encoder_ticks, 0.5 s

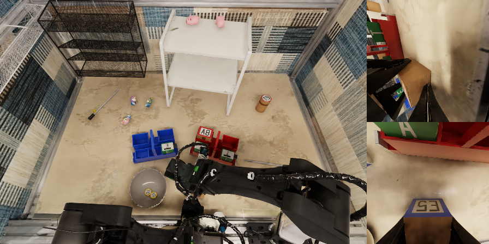R joints 64 101 57 -42 16 77, 175 -50 25, 27 -6 -96, -23 -97 0, 57. L joints -94 112 53 -21 -50 15, 106 -32 16, 75 -16 -65, -63 16 -76, 0. Camera -2 0 744, 52 1 -86, 0 -100 -1
2782,3199,2699,1571,2231,2920,57,981,3324,2651,1814,1477,2215,0

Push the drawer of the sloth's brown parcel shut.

2781,3195,2695,1572,2220,2913,48,982,3320,2657,1816,1465,2211,0
